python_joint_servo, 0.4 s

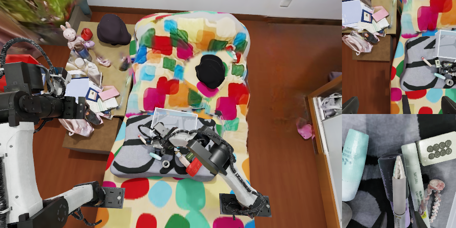R joints 52 142 83 -24 -5 -33, 257 42 37, 1 15 -99, 100 -8 -1, 29. L joints 13 77 98 -84 6 11, 276 352 478, 45 -1 -89, -1 -100 0, 94. Camera 26 17 1016, 41 1 -91, 5 -100 1
right.servo_j([0.908, 2.483, 1.453, -0.419, -0.082, -0.581])
right.gripper.move(0.029)
left.servo_j([0.219, 1.352, 1.715, -1.471, 0.108, 0.198])
left.gripper.move(0.094)

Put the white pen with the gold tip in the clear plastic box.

right.servo_j([0.906, 2.483, 1.447, -0.418, -0.083, -0.581])
right.gripper.move(0.027)
